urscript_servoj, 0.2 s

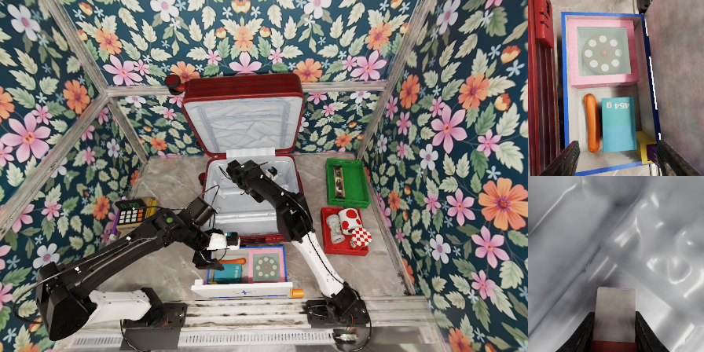R joints 38 146 139 -80 30 87, 446 -67 71, 32 -37 -87, -77 -64 -1, 37. L joints -44 72 60 -60 29 44, 135 70 164, -14 -52 -84, -99 7 12, 69. Camera -135 -72 897, 64 0 -77, -2 -100 -2
servoj([0.6639, 2.5475, 2.4197, -1.3988, 0.5286, 1.5190]) # right
rq_move(156) # right
servoj([-0.7622, 1.2636, 1.0471, -1.0398, 0.5016, 0.7765]) # left
rq_move(68) # left

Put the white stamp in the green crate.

servoj([0.6144, 2.4442, 2.4109, -1.4343, 0.5331, 1.3529]) # right
rq_move(255) # right
servoj([-0.7622, 1.2636, 1.0471, -1.0398, 0.5016, 0.7755]) # left
rq_move(67) # left
